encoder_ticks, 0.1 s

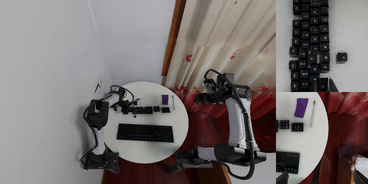R joints -12 77 99 -85 -7 -12, 275 -347 319, 46 2 -89, 3 -100 -1, 92. L joints -14 118 82 -45 29 74, 380 129 49, 1 -50 -87, -100 0 -2, 16. Camera -127 53 883, 65 1 -76, -1 -100 -2
1908,2928,3170,1084,1974,1912,92,1884,3395,2976,1538,2383,2889,16

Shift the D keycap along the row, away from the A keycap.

1908,2928,3170,1084,1974,1912,92,1880,3401,2962,1566,2381,2879,12
